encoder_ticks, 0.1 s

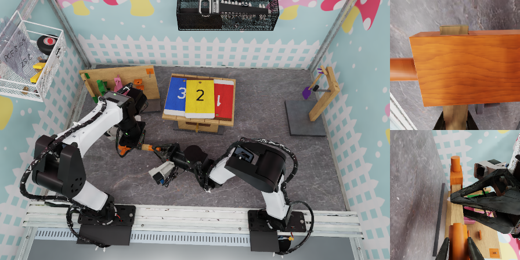R joints 62 114 40 67 -3 -85, 221 139 117, 41 90 -13, 15 7 99, 19. L joints -19 90 68 -72 7 -99, 233 203 115, -10 -9 -99, 98 -17 -8, 18. Camera -139 -19 922, 48 2 -87, 4 -100 0
2758,3346,2508,2811,2009,1086,19,1828,3066,2822,1230,2123,916,18

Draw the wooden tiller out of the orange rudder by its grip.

2758,3346,2508,2810,2009,1086,0,1828,3066,2822,1230,2123,916,37
